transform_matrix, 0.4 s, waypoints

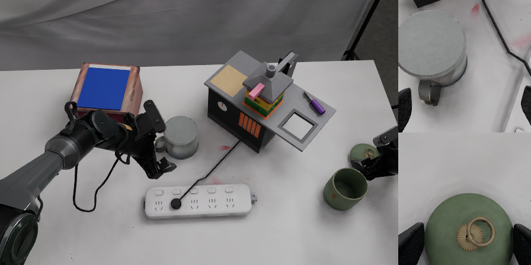R 416 -431 22, 55 28 -79, 45 -89 -1, 80. L 402 87 106, 25 -50 -83, -90 -44 0, 99. Camera 8 6 847, 51 -1 -86, -2 -100 0
right matrix: 0.706 0.449 0.548 0.416 0.350 -0.893 0.282 -0.431 0.616 -0.008 -0.787 0.022; gripper: 0.080
left matrix: 0.364 -0.899 0.245 0.402 -0.747 -0.439 -0.499 0.087 0.556 -0.001 -0.831 0.106; gripper: 0.099

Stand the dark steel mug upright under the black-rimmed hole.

right gripper: 0.039
left matrix: 0.293 -0.935 0.201 0.457 -0.779 -0.356 -0.517 0.078 0.554 -0.005 -0.832 0.102; gripper: 0.100
